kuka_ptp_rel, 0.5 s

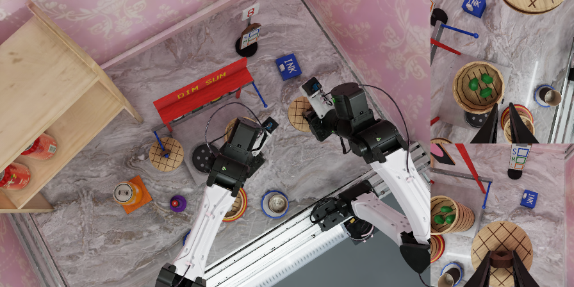R joints -3 62 61 -55 -6 -9, 275 -302 219, 56 7 -83, 13 -99 0, 30. L joints -54 121 118 -62 10 19, 274 -119 187, 11 -44 -89, -97 -26 0, 17. Camera 186 39 1144, 15 -9 -98, -51 -86 0

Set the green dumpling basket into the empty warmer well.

R: GRIP(15.9)
L: PTP_REL {A1 -0.01, A2 0.10, A3 0.09, A4 -0.09, A5 -0.04, A6 0.05}
L: GRIP(18.3)
